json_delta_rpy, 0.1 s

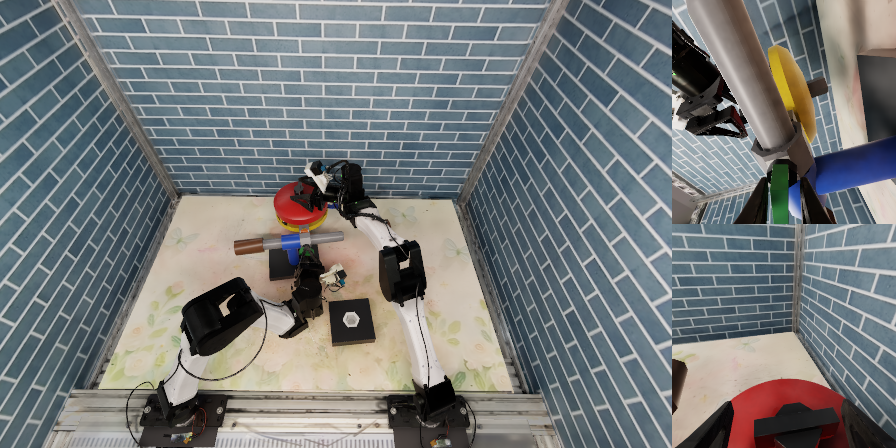R 573 47 223, 25 96 -8, 97 -25 3, 77. L 392 18 132, 99 15 0, -5 33 -94, 22. Camera -108 -59 899, 63 -1 -78, 0 -100 2

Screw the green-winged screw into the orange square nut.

{"right": {"position": {"x": -2.3, "y": -8.9, "z": 4.0}, "rotation": {"roll": 0.1, "pitch": -0.2, "yaw": 0.0}, "grip": 0.83}, "left": {"position": {"x": -9.7, "y": -1.8, "z": 0.9}, "grip": 0.25}}
